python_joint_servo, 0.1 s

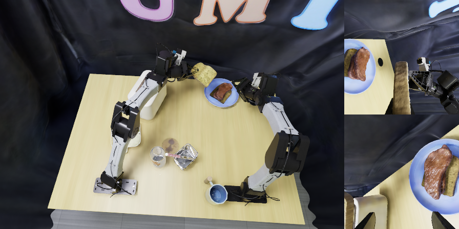R joints -4 101 76 -14 -30 44, 495 -263 202, 71 44 -55, -21 -61 -76, 67. L joints -23 134 118 -2 49 -59, 536 -49 259, 30 -93 -20, -24 -28 93, 11. Camera -100 44 1002, 46 1 -89, 6 -100 1
right.servo_j([-0.077, 1.769, 1.333, -0.246, -0.523, 0.770])
right.gripper.move(0.067)
left.servo_j([-0.394, 2.336, 2.064, -0.031, 0.848, -1.022])
left.gripper.move(0.011)

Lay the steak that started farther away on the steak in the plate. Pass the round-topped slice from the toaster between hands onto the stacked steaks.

right.servo_j([-0.177, 1.685, 1.061, 0.128, -0.949, 1.064])
right.gripper.move(0.068)
left.servo_j([-0.452, 2.506, 2.153, 0.256, 0.939, -1.484])
left.gripper.move(0.007)
